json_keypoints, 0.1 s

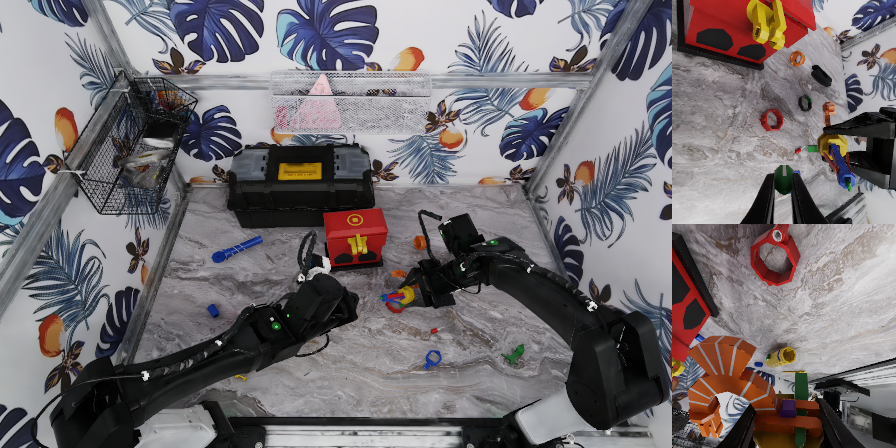R 276 -100 151, 5 62 -78, -93 -26 -26, 41. L 248 27 184, 61 -53 -59, -2 -75 66, 14. Camera -122 54 900, 63 1 -78, 1 -100 0
{"right": {"points": [269.6, -174.6, 244.8, 303.9, -92.4, 158.9, 247.5, -107.8, 142.9]}, "left": {"points": [175.0, 90.8, 255.0, 247.3, 14.0, 195.4, 247.9, 39.3, 173.1]}}

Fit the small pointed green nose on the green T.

{"right": {"points": [269.6, -174.6, 244.8, 285.0, -97.5, 153.5, 266.4, -102.7, 148.3]}, "left": {"points": [158.4, 63.6, 274.2, 231.4, -18.2, 224.3, 232.3, -5.5, 208.8]}}
